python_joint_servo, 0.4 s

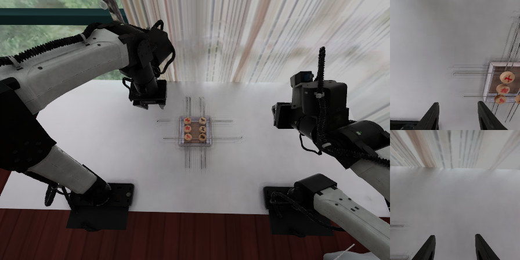R joints 21 46 32 -32 13 13, 251 -255 137, 71 3 -70, 4 -100 -1, 48. L joints -32 99 81 -73 0 -34, 267 147 118, -1 0 -100, 5 -100 -1, 47. Camera -38 2 614, 41 2 -91, 2 -100 -1
right.servo_j([0.361, 0.806, 0.564, -0.561, 0.224, 0.233])
right.gripper.move(0.048)
left.servo_j([-0.551, 1.730, 1.420, -1.267, -0.001, -0.598])
left.gripper.move(0.047)

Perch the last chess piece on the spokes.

left.servo_j([-0.494, 1.638, 1.387, -1.313, 0.002, -0.515])
left.gripper.move(0.048)
